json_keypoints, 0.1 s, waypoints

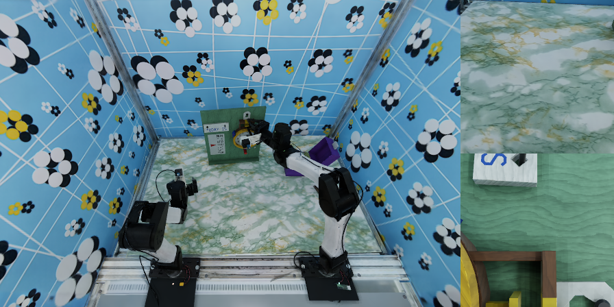R 538 -17 299, 76 65 1, 0 -1 100, 45. L 372 317 75, 91 16 -39, 16 -99 -2, 93. Camera -129 66 893, 64 1 -77, 0 -100 -2
{"right": {"points": [447.7, -95.4, 297.7, 538.6, -16.7, 266.1, 538.3, -17.0, 331.1]}, "left": {"points": [263.2, 297.9, 122.2, 381.2, 260.9, 73.8, 362.9, 372.8, 76.6]}}

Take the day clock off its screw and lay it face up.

{"right": {"points": [447.9, -96.0, 298.1, 538.5, -16.8, 267.5, 538.1, -17.3, 331.2]}, "left": {"points": [263.3, 297.9, 122.3, 381.3, 261.0, 74.0, 363.0, 372.9, 76.8]}}
